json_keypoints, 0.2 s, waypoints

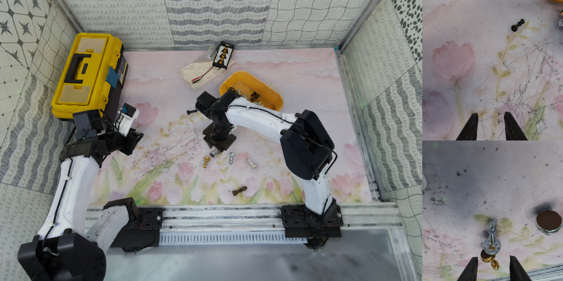R 238 16 49, -22 16 -96, -63 -77 2, 32. L 267 285 130, 54 -32 -78, -50 -86 1, 27. Camera -36 24 838, 36 1 -93, -1 -100 -2
{"right": {"points": [264.1, -3.5, 165.0, 254.1, 36.0, 49.1, 221.2, -4.4, 49.9]}, "left": {"points": [202.3, 324.1, 223.2, 255.6, 264.9, 130.5, 279.2, 305.4, 130.0]}}

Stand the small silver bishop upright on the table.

{"right": {"points": [265.9, -3.4, 149.2, 256.2, 36.3, 33.4, 223.1, -4.3, 34.1]}, "left": {"points": [202.4, 324.0, 223.3, 255.7, 264.9, 130.5, 279.3, 305.5, 130.1]}}
